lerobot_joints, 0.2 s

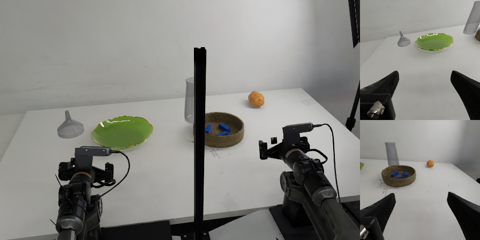R joints -3 -3 4 -1 17 -3, 182 -304 142, 97 -5 -24, -3 -100 8, 100. L joints -2 -1 2 -3 23 10, 177 293 128, 94 -2 -33, -7 -99 -12, 100. Camera -665 126 747, 86 -12 -50, -15 -99 -2
{"right_j1.pos": -3.4, "right_j2.pos": -2.7, "right_j3.pos": 4.0, "right_j4.pos": -0.7, "right_j5.pos": 16.6, "right_j6.pos": -3.3, "right_grip.pos": 100, "left_j1.pos": -1.6, "left_j2.pos": -1.2, "left_j3.pos": 1.6, "left_j4.pos": -3.4, "left_j5.pos": 23.4, "left_j6.pos": 10.1, "left_grip.pos": 100}

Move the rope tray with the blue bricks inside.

{"right_j1.pos": -3.3, "right_j2.pos": 0.7, "right_j3.pos": 1.9, "right_j4.pos": -0.5, "right_j5.pos": 16.7, "right_j6.pos": -3.0, "right_grip.pos": 60, "left_j1.pos": -1.6, "left_j2.pos": -1.2, "left_j3.pos": 1.6, "left_j4.pos": -3.4, "left_j5.pos": 23.4, "left_j6.pos": 10.1, "left_grip.pos": 100}
